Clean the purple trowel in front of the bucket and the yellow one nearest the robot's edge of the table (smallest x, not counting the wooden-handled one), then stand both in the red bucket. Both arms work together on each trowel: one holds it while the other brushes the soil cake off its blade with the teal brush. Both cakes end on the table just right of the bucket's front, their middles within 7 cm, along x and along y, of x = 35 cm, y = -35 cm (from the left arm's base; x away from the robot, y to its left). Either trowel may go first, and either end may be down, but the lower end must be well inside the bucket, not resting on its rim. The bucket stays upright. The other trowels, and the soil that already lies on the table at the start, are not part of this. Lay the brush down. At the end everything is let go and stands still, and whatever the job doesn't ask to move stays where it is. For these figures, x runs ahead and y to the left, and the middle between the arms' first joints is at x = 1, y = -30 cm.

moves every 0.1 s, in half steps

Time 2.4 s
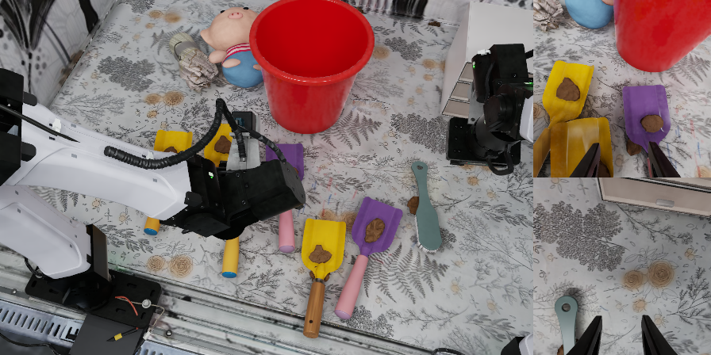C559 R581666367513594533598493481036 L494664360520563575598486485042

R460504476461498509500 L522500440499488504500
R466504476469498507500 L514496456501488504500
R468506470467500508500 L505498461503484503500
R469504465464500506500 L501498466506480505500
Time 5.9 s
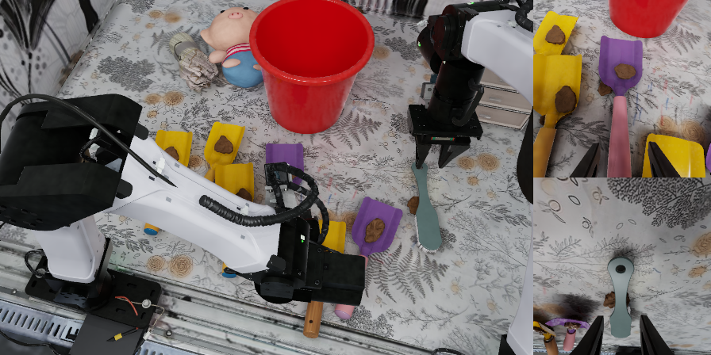C559 R565666362498597476600499490034 L504667341510565575599487499042

R501500483490500501500 L492492507506500507500
R501498483492500500500 L492492507506500507500
R500498485492500500500 L492492507506500507500
R500498485492498500500 L492492507506500507500
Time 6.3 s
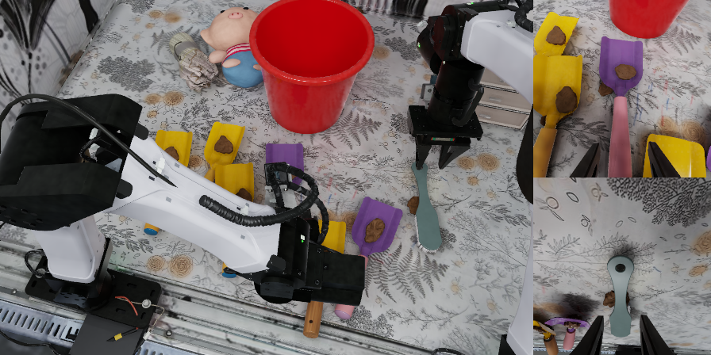C559 R565666362498597475600499490034 L504666341509565576599487499042

R500498485492500500500 L493492506506500505500
R500498485492500500500 L495494504506500505500
R500498485492500500500 L497496503
R500498485492500500500
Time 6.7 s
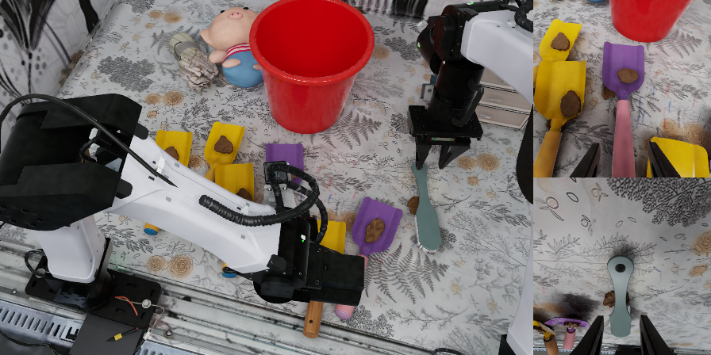C559 R565666362498597475600499490034 L503666342508563577599489498042

R500498485492500500500
R501498487492500500500
R500500492
R501500496
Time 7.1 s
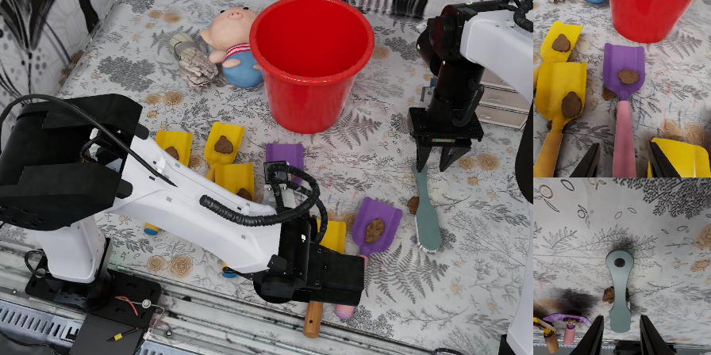C559 R565666360498596472599499490034 L503666342508563577599490498042

hold
hold
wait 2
R493518498500496500500 L498514499499500490494
R488536493502494501500 L495530497498500480494
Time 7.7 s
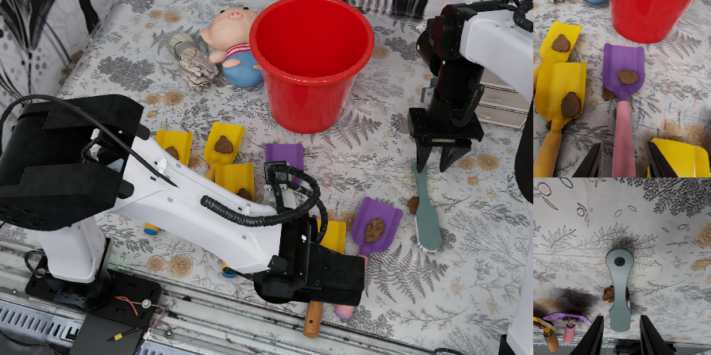C559 R565666360498596472600499490034 L503666342508563577599489498039

R487556491 L494550500497500476494
R487566489 L500558500499500473500
R489558499 L513550502497500476500
R493552504 L518544505499498484500
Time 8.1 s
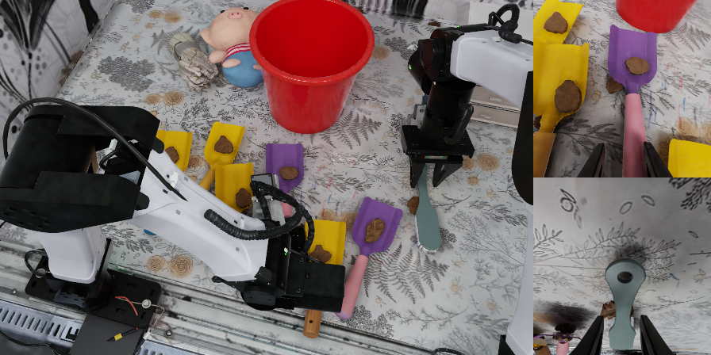C559 R564674358499596471600499492034 L501674342513562578598482498034

R495542506 L516534506499498488500
R495534504 L509532504498500492500
R497526503 L503526503496500495500
R496520499 L499520504
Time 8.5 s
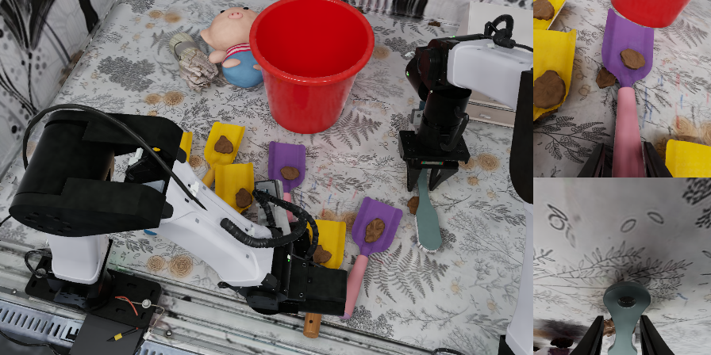C559 R564678358498596472600499492034 L503677342515560578598478498034

R498516499500500500466 L497514505496498499466
R497514497500500500466 L493514504496498499466
R496512495500500500479 L492512502496500501477
R496512495500500500479 L492512502496500501477
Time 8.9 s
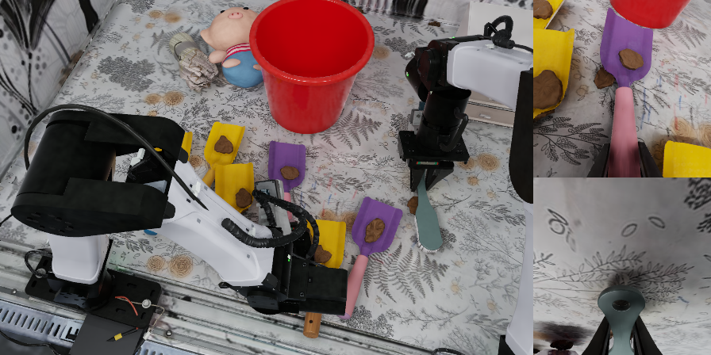C559 R564678359498596473600500492021 L504677343516560578597477498024

R496512495500500500479 L492512502496500501477
R499498496 L492500500
R499484498 L491488498495500504490
R502468499499504498490 L494470495487504506490
R502454499499508498490 L498454492480510504490
R503440503503518495490 L512442492470518503490
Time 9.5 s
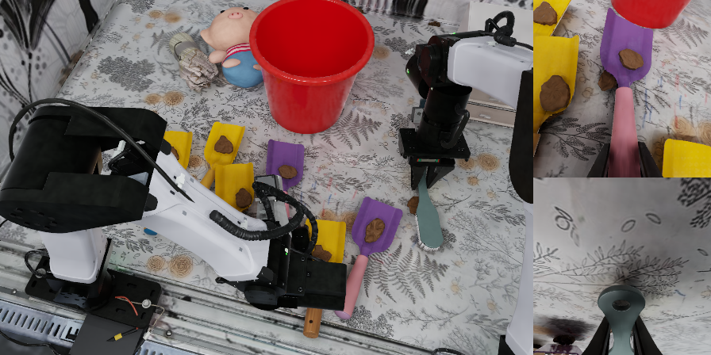C559 R564676359498596472600499491021 L503674342516564575598479497024

R505432503504528493490 L521440494464526504490
R504426507505536490490 L526450497461534509490
R503416512510542491490 L532456495460542512490
R503414516514544490490 L534462494460548512490
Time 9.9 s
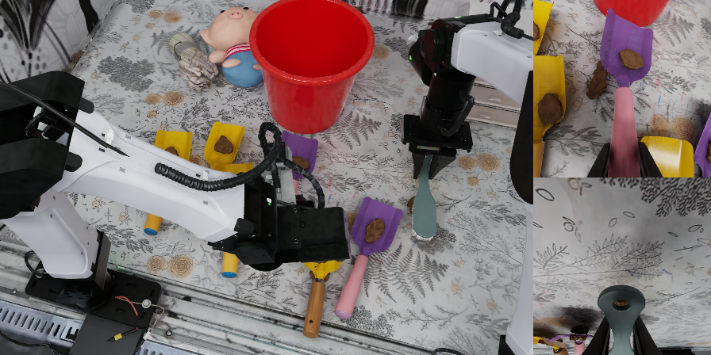C559 R564671360498596472598496479021 L505666344520574564598481491024

R500414515516546489490 L538462493459552510490
R498418515516546489490 L540462495461556509490
R497422518518546489490 L541460497465558508490
R497424518518546489490 L539460499467560508490
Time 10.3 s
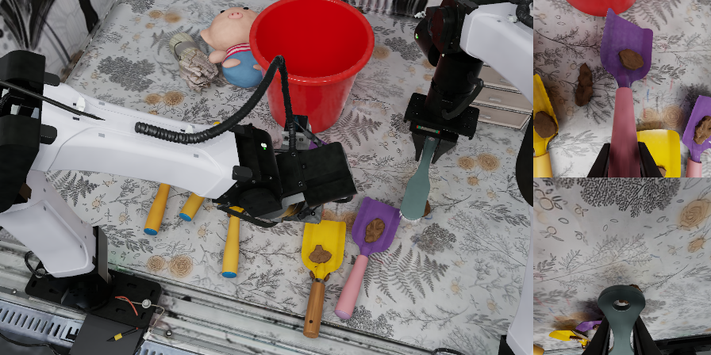C559 R563662363497598478591493459021 L509662347524586545596486476024

R493424519519546488490 L535460500470562504490
R489424520519546488490 L530462504473564506490
R491424519521546488490 L526468505474566505490
R493424519523546485490 L525474507477566507490
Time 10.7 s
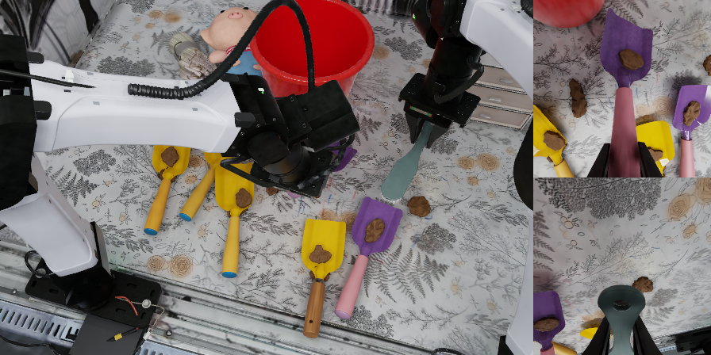C559 R560655367498599485579493439021 L512656351527593526587488453024

R495426518523546485490 L521478508478568504490
R493426519523546485490 L519478509480568502490
R493428519525546485490 L517476510481568499490
R494432514524546483490 L515476508482568497490
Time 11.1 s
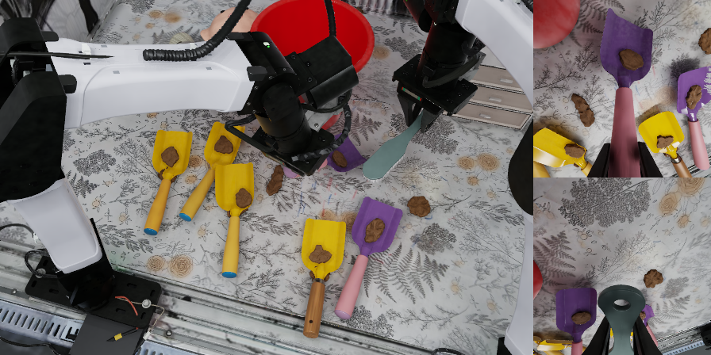C559 R557649370501600493565494424021 L512654356525596511573488432024

R493434512524546483490 L515476508484568494490
R493438510524546483490 L513478502485558492490
R492440509524546483490 L514480498487550489490
R493452504522544483490 L514482492490536488490
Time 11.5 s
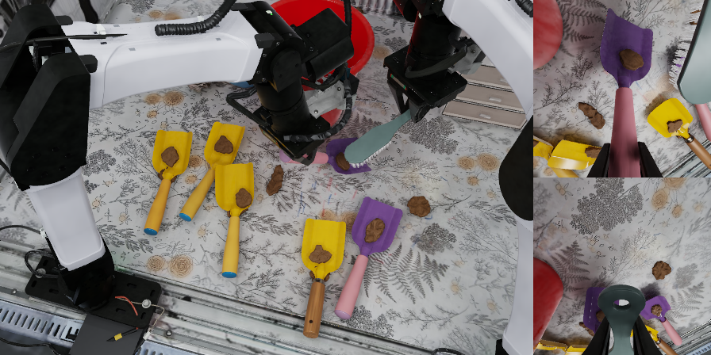C559 R554644371506600498551495414021 L512653359524597501557487419024

R494462502520542484490 L518484489492524486490
R500474500517532487490 L520486490494514485490
R504482501516524489490 L521486494496510485490
R509488502514518492490 L522486496496508485490
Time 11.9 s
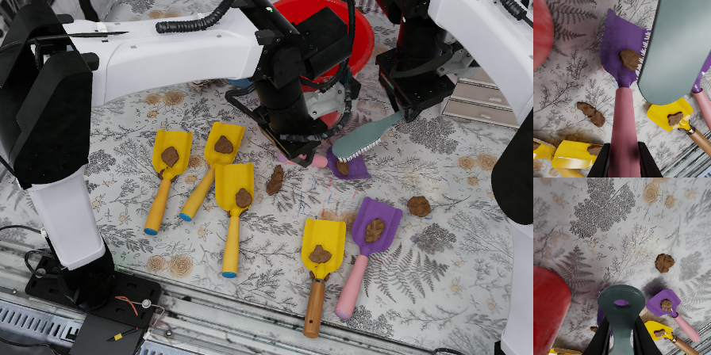C559 R551644371511599500537496407021 L511653358523597497551486415024

R509488504512512492490 L522486498496506485490
R506484507515508494490 L522486498496506485490
R504482507515506496490 L522486498496504485490
R506482507513504496490 L522486498496504485490
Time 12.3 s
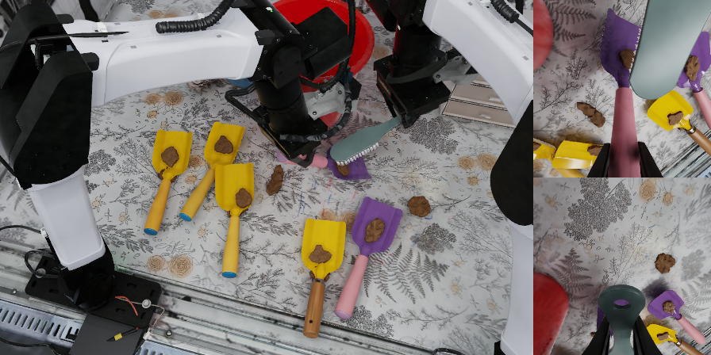C559 R551646370512599499534495406021 L511653358523597497550486415024

R508476506513504496490 L522486498496504485490
R509472508513504496490 L522486498496504485490
R508472506513504496490 L522486498496504485490
R508472506513502496490 L522486498496504487490
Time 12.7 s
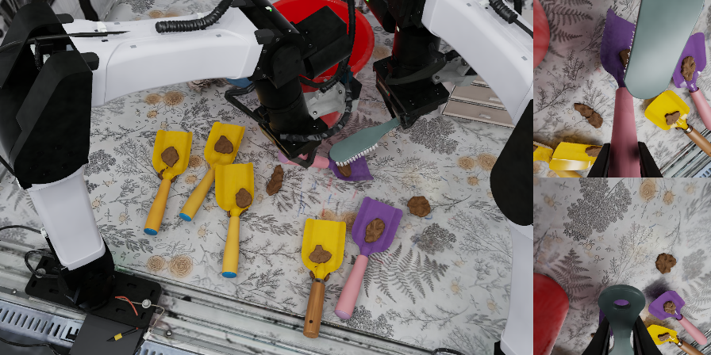C559 R551646370512599499534495406021 L511653357524597496550484415024

R510472505513502496490 L519488501499504488490
R510472505513502496490 L515488502500502492490
R509472504513502496490 L511490503502502493490
R509470504513502496490 L509490504502502493490
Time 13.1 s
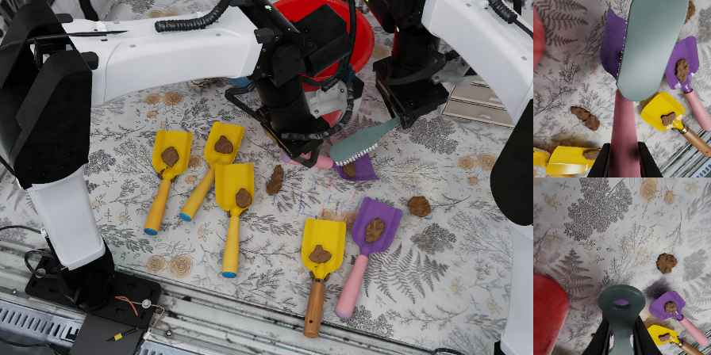C559 R551647371512599500533495406021 L513652357527596494548481415024

R509470504513502496490 L509492504502502493490
R510470505513502496490 L509492504
R509470504513502496490 L507492504
R509470504513502496490 L507492502
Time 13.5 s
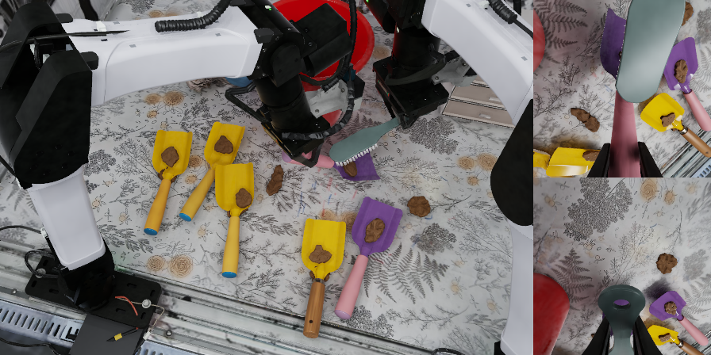C559 R551647371512599500533496406021 L513652357527596494548481414024

R509470504513502494490 L507492502
R509468504513502496490 L507492502
R510468505513502496490 L507492502
R509470504513502496490 L507492502
R509470504513502496490 L507492502
R509470504513502496490 L505494503
R509468504513502496490 L505494503
R507470504512502497490 L504494501
R507474504510502497490 L502494501
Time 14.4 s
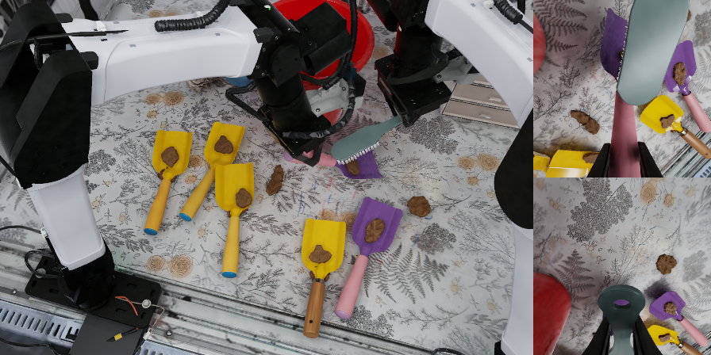C559 R551645370513599502533497406021 L514652358529596494547481414024

R506480505509502495490 L500496500
R506482505507502496490 L499496498
R506482505507502496490 L499496498
R506480505508502498490 L499496498
R506482505508502498490 L498496499
R518480503514510498490 L500498500
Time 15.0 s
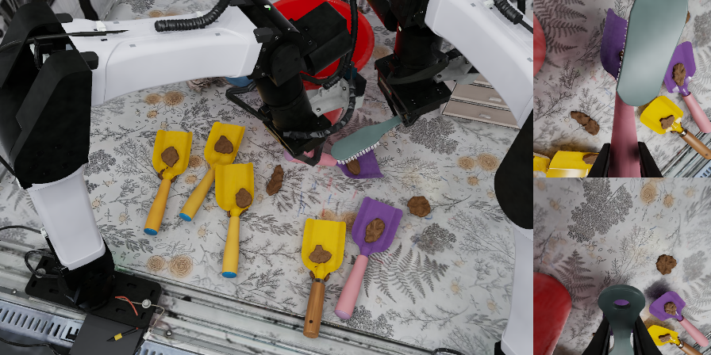C559 R552645370513599502533497406021 L514652358529596494547481414024

R530478502520516498490 L500500500
R529490492522522504490
R520500490522522512490
R515510496523524514490
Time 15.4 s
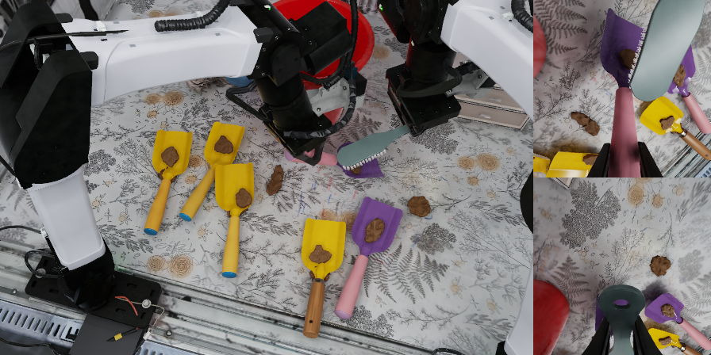C559 R555647366512599505526502403021 L514652358529595495547481414024

R511514501523522514490
R495512510520516513490
R483508513517508510490
R481506520516506506490
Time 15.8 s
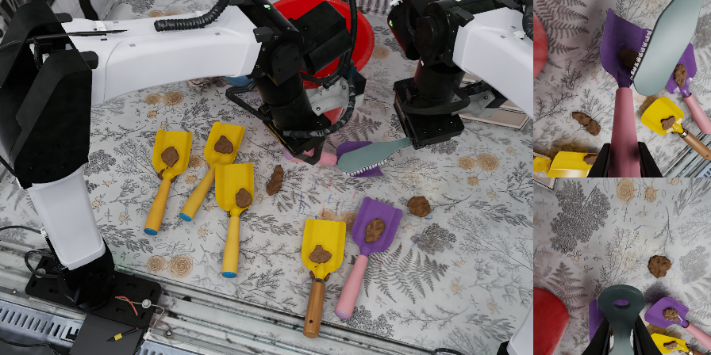C559 R556651364509599508520506402021 L514652358529596495548481414024

R485512519514506504490
R496514522514504498490 L503500495
R508516527514504492490 L507496496
R517516529514504492490 L510494497
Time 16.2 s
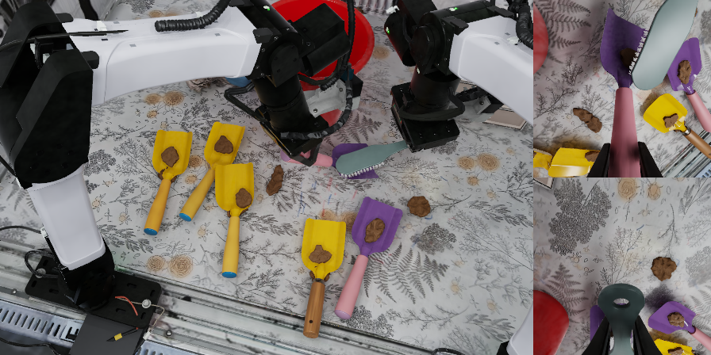C559 R556653364510599510519508402021 L513653358527596495548482414024

R523520529512504492490 L512494497
R528522525509504495490 L512494499
R530522525508502498490 L512492499
R536524525506502498490 L512492499
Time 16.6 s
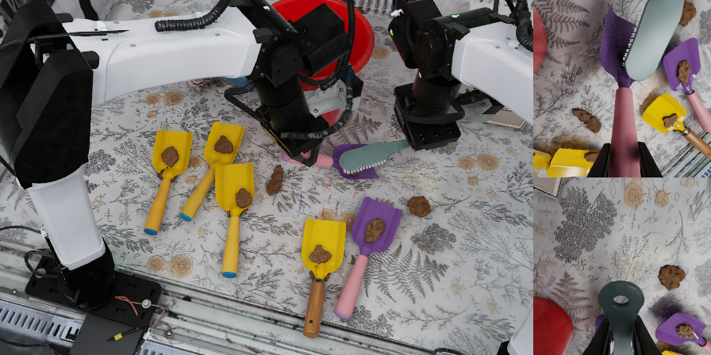C559 R558656367510599513518511402021 L513652358528596494548481414024

R538526522 L510492499
R539528520 L506494498
R541532519 L504494499
R543534521500498500490 L504494499
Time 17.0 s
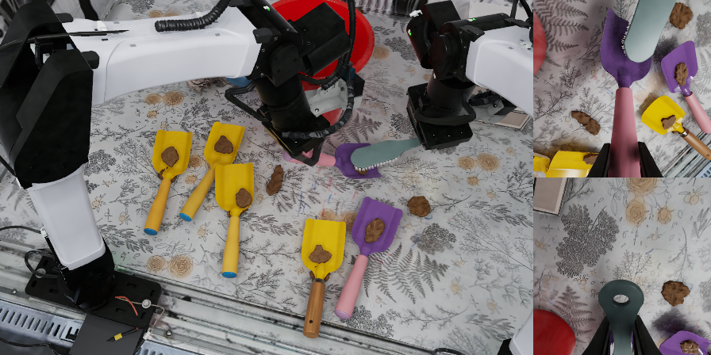C559 R563658368510598514517512402021 L514652358529596494548480414024

R543536521 L504496499
R543534521 L504496499
R543532519 L502496499
R552512520 L502496499
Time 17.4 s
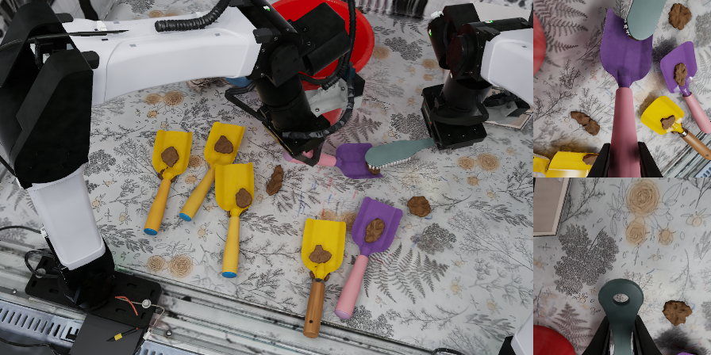C559 R570661370510599513516512402021 L514652358529595494548480414024

R559494518499494498490 L502496499
R566486520499494498490 L502496499
R563484523499494498490 L500496500
R554490522499494498490 L499496498
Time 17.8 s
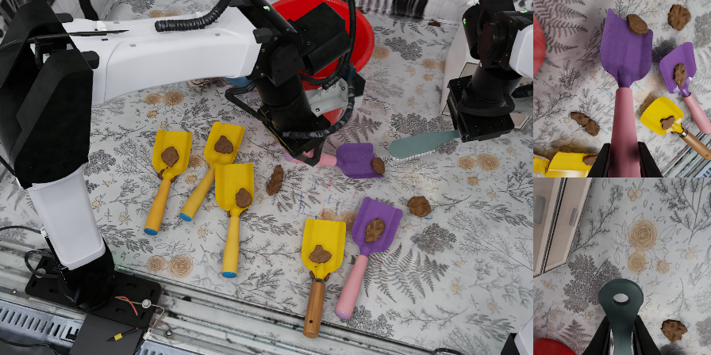C559 R581660373510599514516512402021 L514652358530595494547480414024

R544498516498494499490 L499496498
R535500513498494499490 L500496500
R529498513499494498490
R525498514
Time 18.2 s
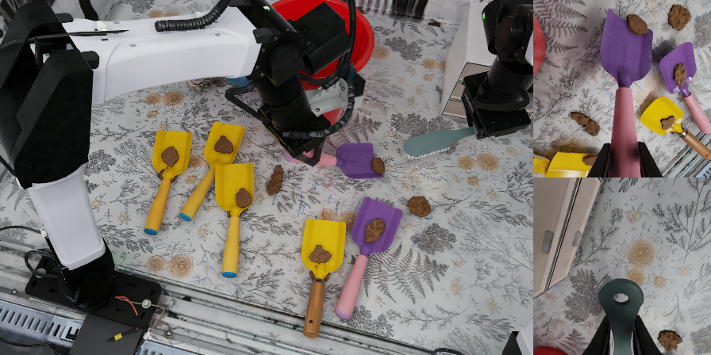C559 R586659374511599512517510402021 L514652358530595494547480414024

R523498514
R523498514 L499496498
R523500514
R523500514
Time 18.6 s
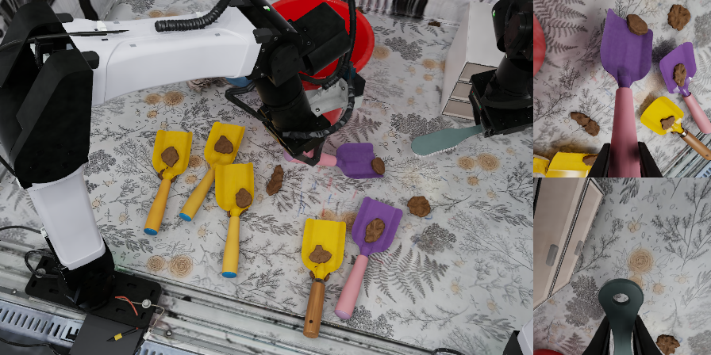C559 R589659375511599512518510402021 L514652358530595494547480414024

R517500514 L500496500
R512500511
R507500510
R505500511 L499496502
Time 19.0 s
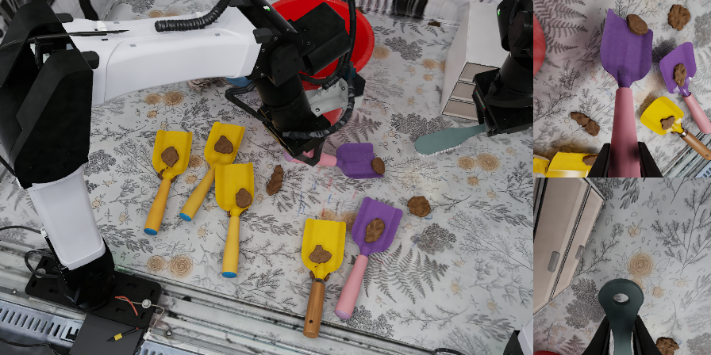C559 R591659375511599512518510402021 L514652358530595494547480414024

R505500511 L499496502
R505500511 L499496502
R505500511
R505500511
R505500511
R505500511
R505502509
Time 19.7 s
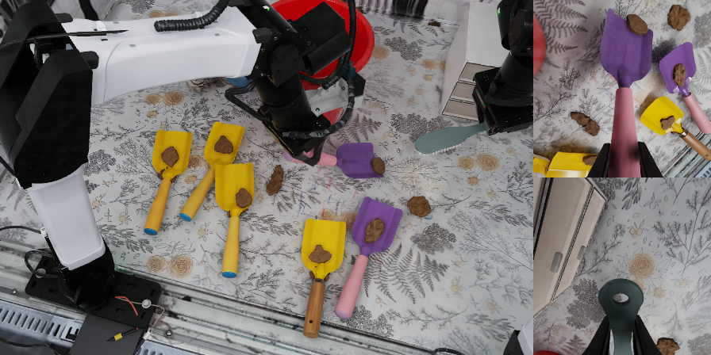C559 R591659376511599512519510402021 L514652358530595494547480414024

R504502505
R501500504
R501500504
R501500504
R501500504
R501500504
R501500504
hold
R478488490502500491490
R456476477503502482490
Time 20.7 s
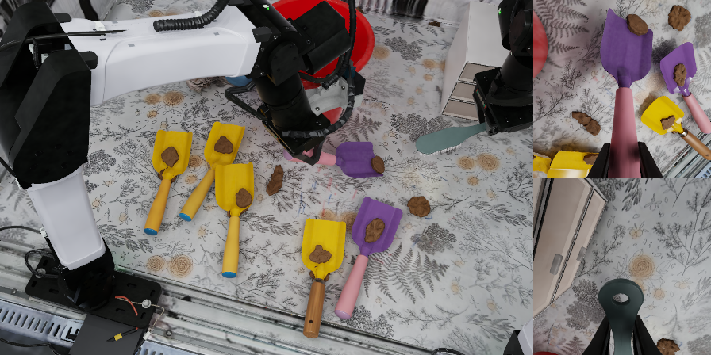C559 R590659376512599512519510402021 L514652358529595495547481414024

R441460467506504477490
R429442462512508476490
R445430468517512479490
R450436473518514482490
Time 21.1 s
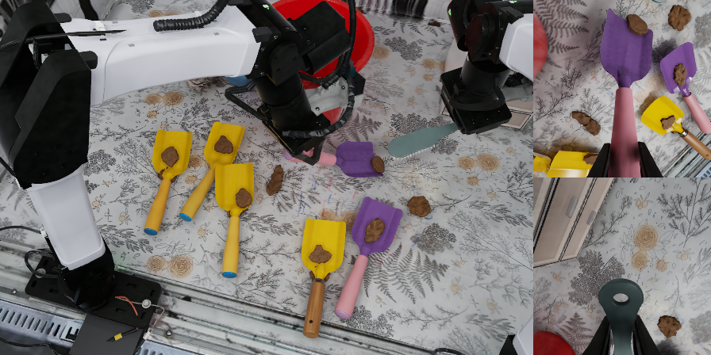C559 R577653373519597517522513403021 L514652358529595495547481414024

R448448478515514487490
R459464481510512491490
R453476480507510494490
R451480483505510496490
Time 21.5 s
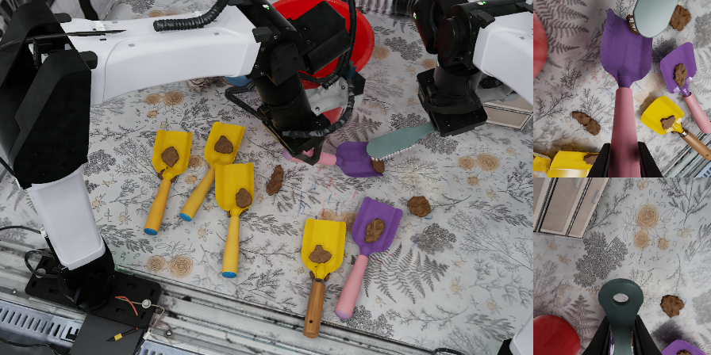C559 R568651371522596519522514403021 L514652358529595495547481414024

R466500489507510496490
R479522493507508496490
R496534495505508496490
R501538496503506495490
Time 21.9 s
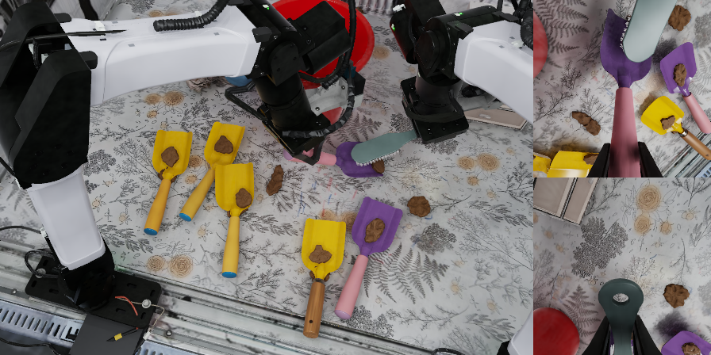C559 R562653370522596520520516403021 L514652358529595495547481414024

R498528501505506494490
R498526501505506494490
R515528502502506493490
R532528501501504489490
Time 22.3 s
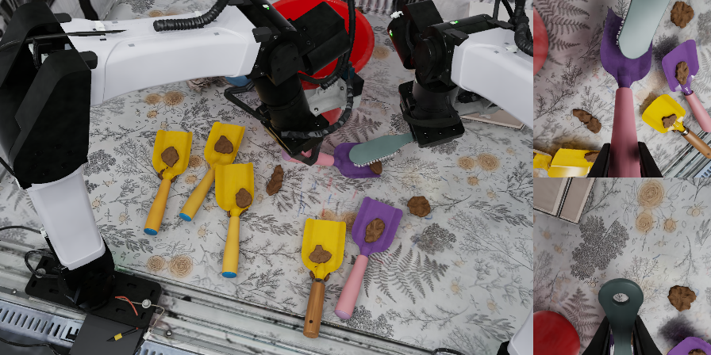C559 R562655370521595521519517403021 L513652358528596495548481414024

R545532504499504490490 L506498500
R551536504499504490490 L509498502
R553536503498502492490 L509498502
R549534505498500494490 L509498502
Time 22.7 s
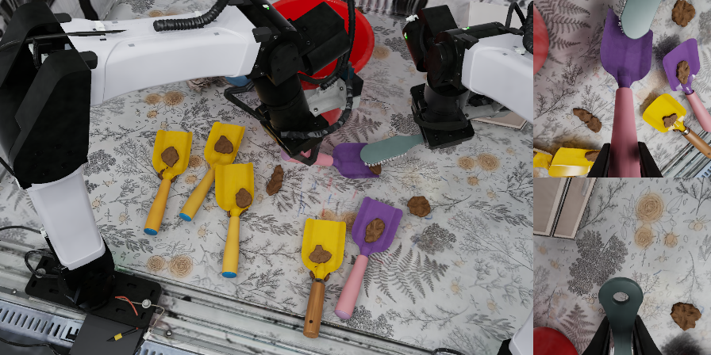C559 R569659372523595521516518403021 L513652358528596495548481414024

R552506506 L509498502
R556482505497496497490 L508498500
R562472505 L506498500
R560468508
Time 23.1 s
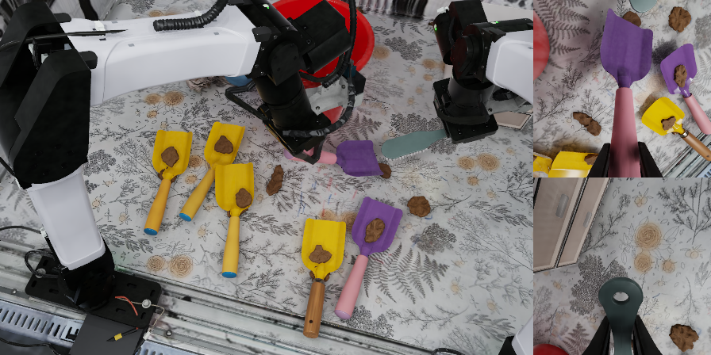C559 R578658374524595521516517403021 L514651359530595495547481414024

R553474503
R541480499 L497502497
R531482499 L497502497
R523482502 L497502497
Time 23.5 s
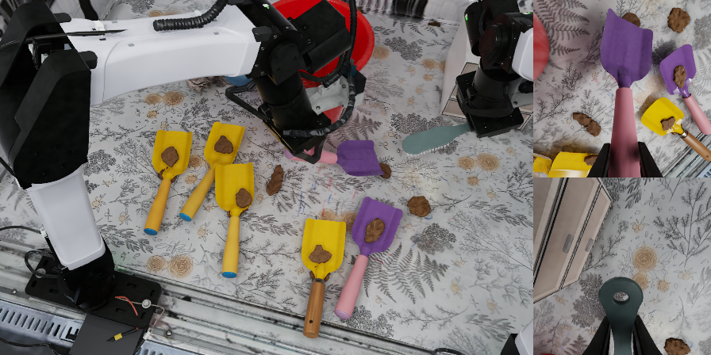C559 R586656375524595520517516403021 L514651358530595495547481414024

R520482503 L497502497
R517484501 L497502497
R517486501 L498502499
R516488499 L496502499
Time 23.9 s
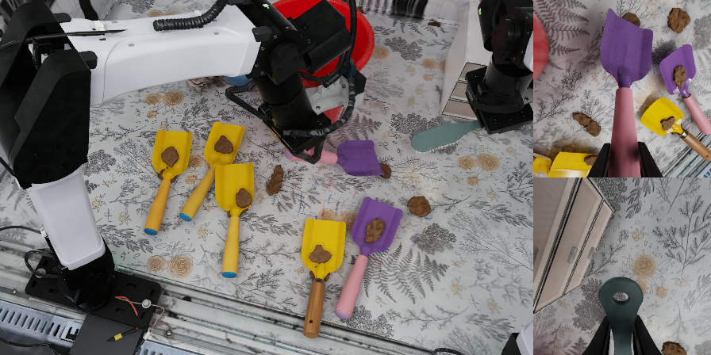C559 R589655375524595520517516403021 L514651358530595495547481414024

R516488499 L496502499
R513490501 L497502497
R506492500 L497502497
R502494499 L497502497
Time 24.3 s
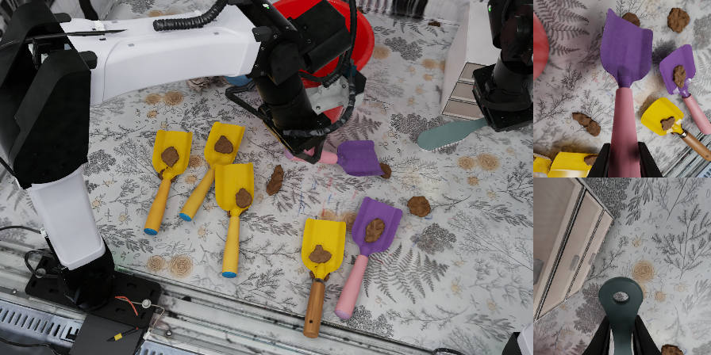C559 R591654375524595520518516403021 L514651358530595495547481414024

R499496498 L496502499
R499496498 L498502499
R499496498 L498502499
R499496498 L498502499
R499496498 L496502499
R499496498 L498502499
R499496498 L498502499
R500496500 L497502497
R500496500 L498502499
L498502499
R500496500 L498502499
R500496500 L497502497
L498502499
R500496500 L498502499
R500496500 L498502499
R500496500 L498502499
L498502499
L498502499
R502496499 L498502499
L498502499
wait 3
L499486504502506499490
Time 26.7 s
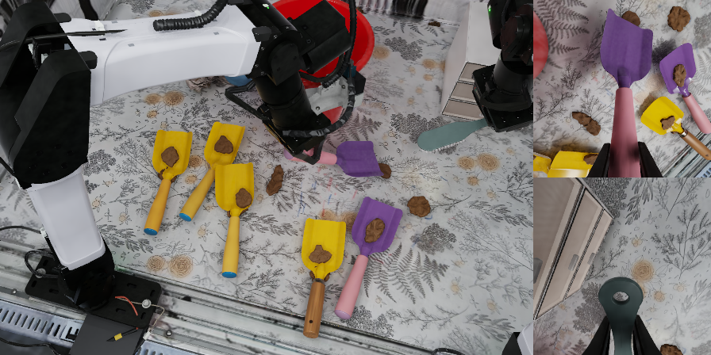C559 R591654375523595520518516403021 L514651358529595495547481414024

L501472510506512500490
L504442522516526497490
L506422534522536498490
L498414542529540500490
